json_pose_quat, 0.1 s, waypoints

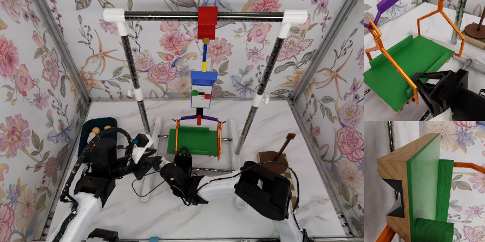R 344 47 111, 97 -8 -22, 22 -1 98, 26. L 259 148 232, 53 -77 -35, -82 -57 1, 31. Camera -129 59 887, 64 0 -77, -1 -100 0
{"right": {"position": [0.344, 0.047, 0.111], "rotation": [0.461, 0.573, 0.529, 0.423], "gripper": 0.026}, "left": {"position": [0.259, 0.148, 0.232], "rotation": [0.268, 0.731, -0.377, 0.502], "gripper": 0.031}}

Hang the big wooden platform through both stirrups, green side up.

{"right": {"position": [0.342, 0.037, 0.125], "rotation": [0.469, 0.575, 0.518, 0.426], "gripper": 0.000}, "left": {"rotation": [0.264, 0.731, -0.377, 0.504], "gripper": 0.032}}
